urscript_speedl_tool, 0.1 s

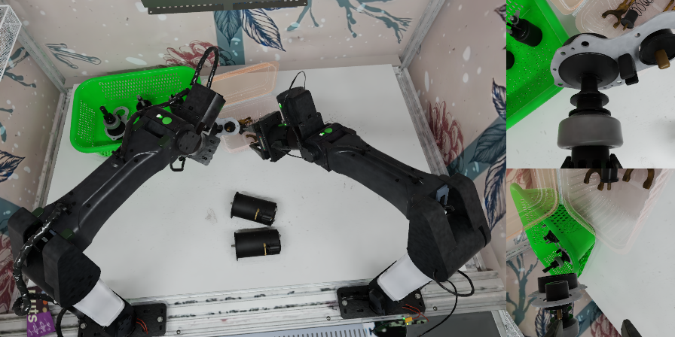R -13 674 428, -67 62 41, 31 73 -61, 42. L -142 653 397, -9 87 48, 88 29 -37, 26. Camera 847, -1 89 45, 100 1 0

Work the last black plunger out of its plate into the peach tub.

speedl(in_tool([-0.008, 0.005, 0.016, 0.10, -0.08, 0.02]), a=5) # right
rq_move(139) # right
speedl(in_tool([0.000, 0.000, 0.000, 0.00, 0.00, 0.00]), a=5) # left
rq_move(255) # left
